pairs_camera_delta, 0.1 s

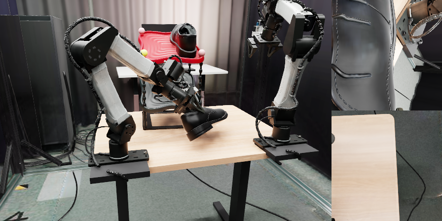R 436 -259 1129, -8 66 74, 98 -7 17, 94. L 133 5 923, 83 54 14, 51 -61 -60, 8. Camera 424, 0 -95 -31

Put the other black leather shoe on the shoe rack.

R: position x=+0 y=+0 z=+0 | L: position x=+4 y=-35 z=-8 rotation rx=+3.6 ry=+0.1 rz=-0.3 grip=-8
